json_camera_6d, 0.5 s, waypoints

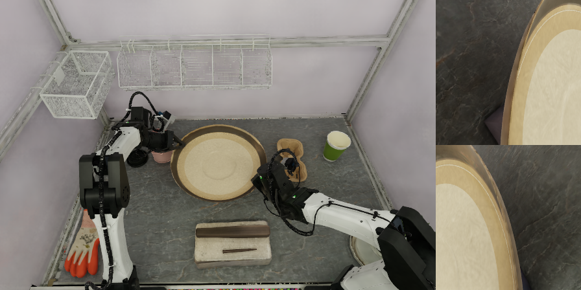R 146 107 866, -15 -23 96, 66 70 27, 3. L -137 -1 965, 77 14 62, 64 -18 -75, 3. Camera 877, -2 -63 -78
{"right": {"position": [0.146, 0.107, 0.866], "rotation": [0.737, -0.675, -0.043, 0.658, 0.701, 0.273], "gripper": 0.003}, "left": {"position": [-0.137, -0.001, 0.965], "rotation": [-0.005, -0.974, 0.225, 0.636, -0.177, -0.751], "gripper": 0.003}}

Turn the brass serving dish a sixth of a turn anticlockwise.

{"right": {"position": [0.150, 0.083, 0.854], "rotation": [0.662, -0.750, -0.001, 0.715, 0.631, 0.302], "gripper": 0.000}, "left": {"position": [-0.144, -0.010, 0.937], "rotation": [-0.094, -0.969, 0.231, 0.676, -0.232, -0.699], "gripper": 0.000}}
